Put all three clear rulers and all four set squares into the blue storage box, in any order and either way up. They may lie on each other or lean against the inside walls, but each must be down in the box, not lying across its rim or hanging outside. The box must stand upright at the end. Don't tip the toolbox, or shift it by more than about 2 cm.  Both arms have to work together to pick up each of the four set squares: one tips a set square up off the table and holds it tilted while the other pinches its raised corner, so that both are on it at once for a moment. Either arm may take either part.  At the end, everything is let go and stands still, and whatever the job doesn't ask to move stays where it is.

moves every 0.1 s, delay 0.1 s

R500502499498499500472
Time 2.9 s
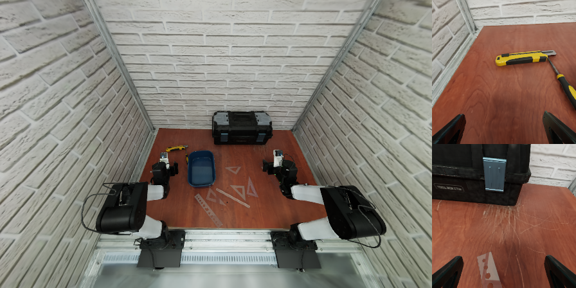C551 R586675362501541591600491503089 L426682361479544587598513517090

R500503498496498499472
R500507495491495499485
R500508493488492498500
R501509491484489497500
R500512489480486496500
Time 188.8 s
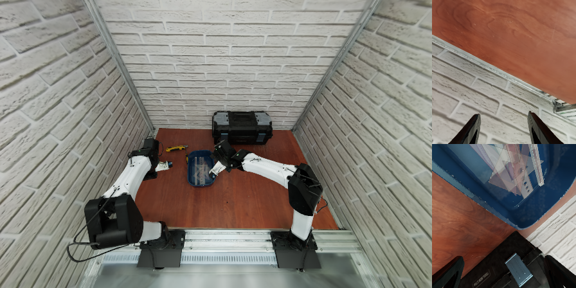C551 R505670359471579554426446540087 L407667334450585515530534411055

R502495501
R501498500
hold
hold
hold
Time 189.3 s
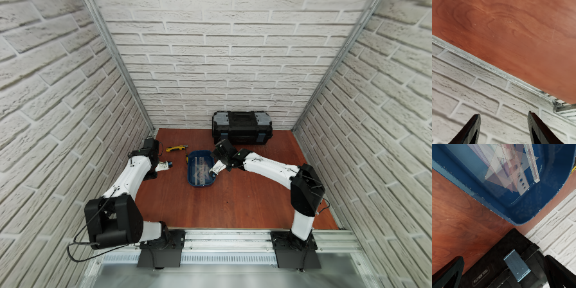C551 R505668359471578555427444540087 L407667334450585515530534411055

hold
hold
hold
hold
hold
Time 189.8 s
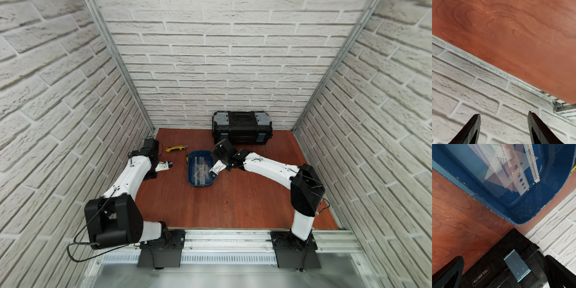C551 R505668359471578555427444540087 L407667334450585515530534411055

hold
hold
hold
hold
hold
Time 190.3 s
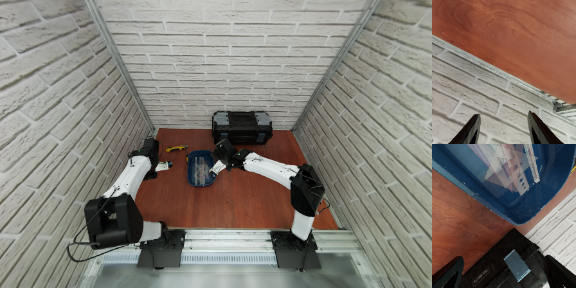C551 R505668359471578555427444540087 L407667334450585515530534411055

done
